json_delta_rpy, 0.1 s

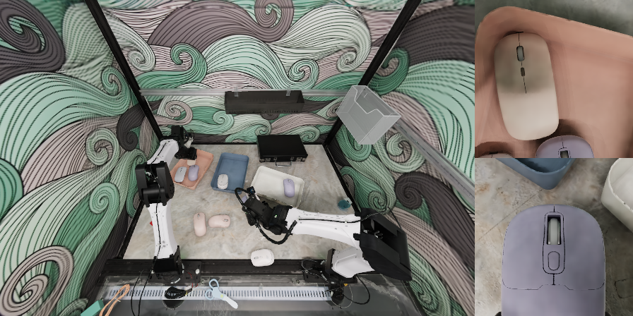R 230 -12 89, 56 23 -80, 39 -92 1, 56. L 547 337 98, 43 -8 -90, -13 -99 2, 64. Camera -60 56 796, 65 0 -76, 0 -100 0

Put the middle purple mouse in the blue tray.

{"right": {"position": {"x": 5.4, "y": 2.0, "z": 4.1}, "rotation": {"roll": 0.1, "pitch": 0.0, "yaw": -0.9}, "grip": 0.52}, "left": {"position": {"x": -12.7, "y": -5.1, "z": -1.0}, "rotation": {"roll": -0.2, "pitch": 0.0, "yaw": -3.0}, "grip": 0.70}}
